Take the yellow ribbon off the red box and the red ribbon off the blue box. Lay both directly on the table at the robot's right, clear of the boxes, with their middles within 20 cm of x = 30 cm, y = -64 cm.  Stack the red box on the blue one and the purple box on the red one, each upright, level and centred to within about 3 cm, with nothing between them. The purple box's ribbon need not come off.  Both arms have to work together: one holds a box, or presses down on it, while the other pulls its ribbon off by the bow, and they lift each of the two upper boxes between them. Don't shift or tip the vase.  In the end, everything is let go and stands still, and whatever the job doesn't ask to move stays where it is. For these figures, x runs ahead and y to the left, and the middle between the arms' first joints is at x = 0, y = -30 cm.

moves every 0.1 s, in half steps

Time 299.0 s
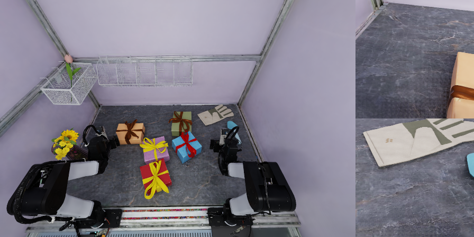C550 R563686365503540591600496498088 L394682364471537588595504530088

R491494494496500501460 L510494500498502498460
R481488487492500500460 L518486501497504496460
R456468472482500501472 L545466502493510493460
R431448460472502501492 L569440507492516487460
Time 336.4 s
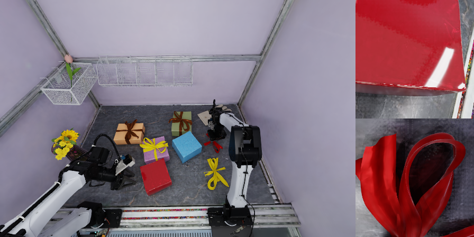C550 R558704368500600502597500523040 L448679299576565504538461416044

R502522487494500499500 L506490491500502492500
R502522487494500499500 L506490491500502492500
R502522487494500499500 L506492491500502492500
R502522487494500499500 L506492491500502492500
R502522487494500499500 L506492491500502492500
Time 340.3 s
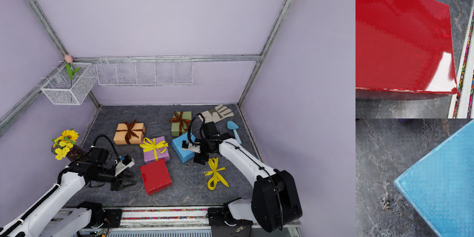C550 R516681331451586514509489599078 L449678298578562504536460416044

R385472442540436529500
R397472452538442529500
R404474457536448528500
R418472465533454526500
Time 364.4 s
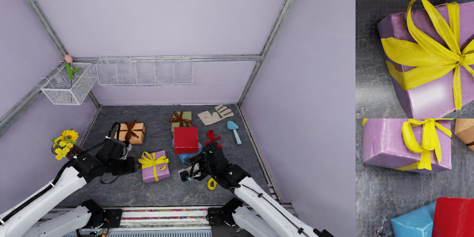C550 R507671315433565535478437574043 L450673312543586528589455500045

R442520535521508504500 L507486505558588465500
R446516539523506506500 L511486504562590462500
R448512536522504506500 L511488504564590461500
R454510535522504508500 L514490501566590461500
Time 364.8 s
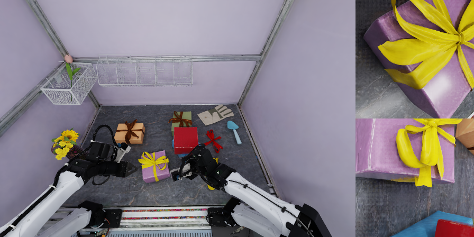C550 R499676319434565539477434571043 L446677312563574524577447464045

R457506532520502508500 L516492501566590463500
R465504529518502509500 L520492500566584463500
R468502526516500507500 L522490500564578463500
R473500519516500507500 L522488498557566467500
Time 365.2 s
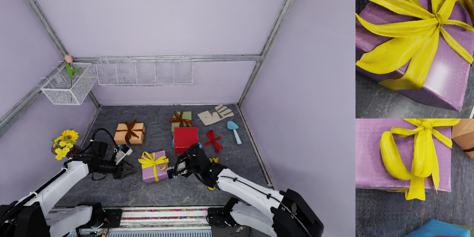C550 R494679323434563541478431569043 L446682311578562511551448432045

R476498515513500506500 L520484498551554470500
R479494510513498506500 L517476503544540473500
R485494509511498506500 L514468510538528477500
R489490506511498506500 L512466512531518480500
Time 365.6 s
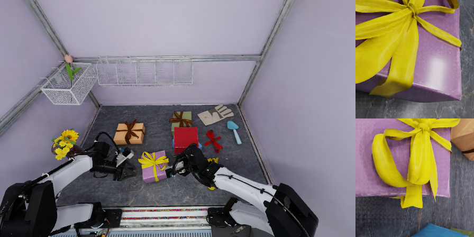C550 R492680324434562542478430568043 L446684310583555503533454418045

R491490504511498506500 L510468512523510483500
R492490501509498504500 L508470513517506485500
R494492499509498504500 L508470513514504485500
R494494499509498502500 L508472513514502485500
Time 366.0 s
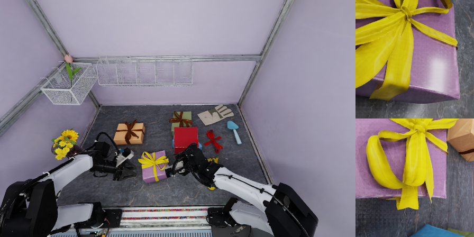C550 R492680325433561543478429567043 L447683310584554502530457415045

R494494499509498502500 L508472513512502486500
R494494499509498502500 L508472513512500486500
R494494499509498502500 L508472513512500486500
R494494499509498502500 L508472513512500488500
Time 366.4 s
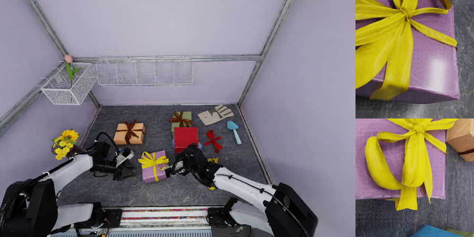C550 R492679325433560543479428566043 L447683310584554502530457415045

R496496499507500503500 L508472513512500488500
L508472513512500488500
L508472513512500488500
L508472513512500488500
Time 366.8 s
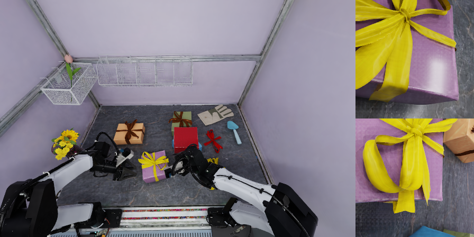C550 R491679325433559545479427565043 L447683310585553502529457415045

L506474511512500488500
L504478511510500490500
L502486510507500495500
L501492508506502497500
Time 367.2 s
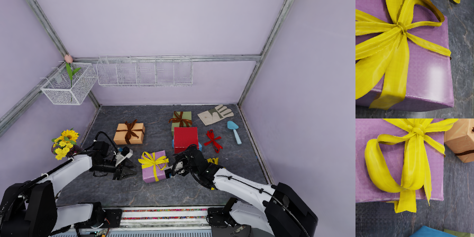C550 R491680325433559545479427565043 L448680311586550504528458414045

L501494506506502497500
L501496504
L501496504
hold
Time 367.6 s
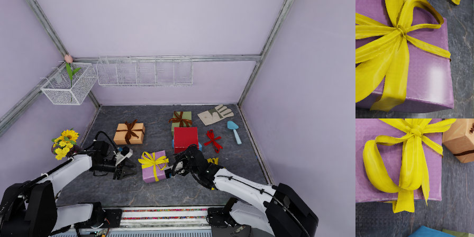C550 R491679325432558545479426564043 L448680311587550504528459413045

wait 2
R500514498 L501510504
R499528496 L503524504
R497550494500502500500 L502544502502504500500
R495564495498504500500 L504562497
